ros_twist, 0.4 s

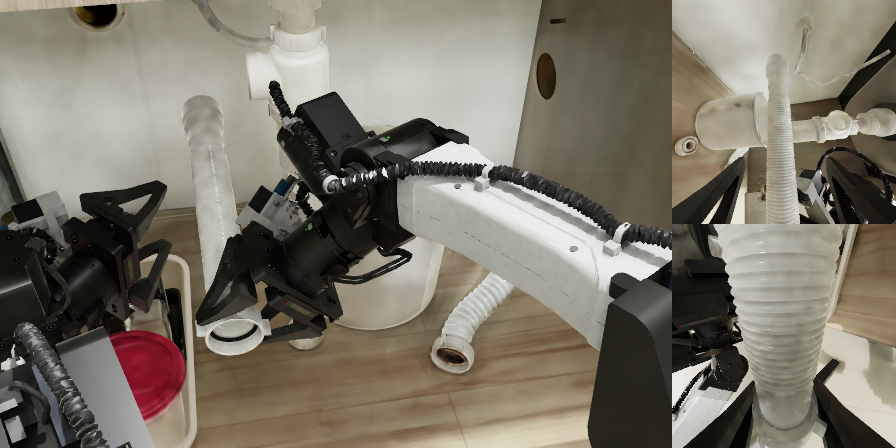R 293 105 266, -1 74 -68, 7 -67 -74, 54. L 424 170 289, 76 -65 3, -12 -9 99, 81. Camera -162 88 772, 74 -13 -65, -17 -98 0

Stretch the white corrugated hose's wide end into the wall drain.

right_twist: {linear: {x: 0.000, y: 0.000, z: 0.000}, angular: {x: 0.00, y: -0.01, z: 0.00}}
right_gripper: {position: 0.014}
left_twist: {linear: {x: 0.035, y: -0.031, z: 0.006}, angular: {x: -0.04, y: 0.00, z: 0.01}}
left_gripper: {position: 0.082}
